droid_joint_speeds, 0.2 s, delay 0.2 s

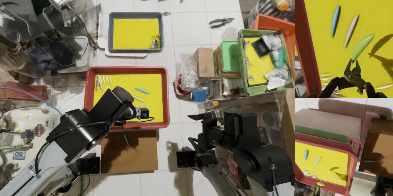R joints 7 58 64 -78 -23 96, 178 -222 402, 23 42 -88, -97 -1 -26, 92. L joints -47 97 98 -68 -9 54, 285 44 414, 37 -17 -91, -91 12 -40, 62. Camera 218 -35 912, 17 -4 -98, -5 -100 3

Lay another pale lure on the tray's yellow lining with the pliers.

[0.00, 0.00, 0.00, 0.00, 0.00, 0.00, 0.00, 0.00, 0.01, -0.14, 0.16, 0.01, 0.01, 0.36]
